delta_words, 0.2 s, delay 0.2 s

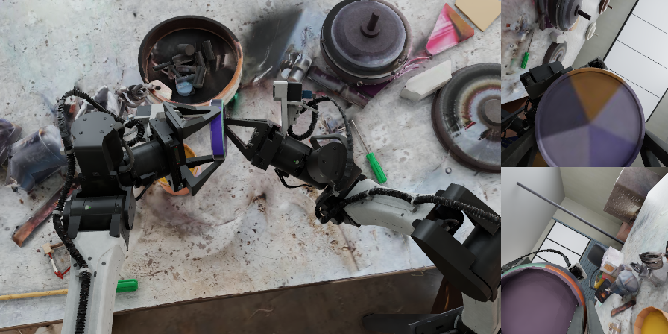R -40 802 296, -89 -21 40, 0 88 48, 4. L -55 755 258, 87 22 44, -3 -87 49, 93. Camera 1041, 0 96 27, 100 0 0

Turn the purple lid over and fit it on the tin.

R right 1 up 2 away 2 cw 1 close 4 L up 1 away 1 tipaway 1 open 1
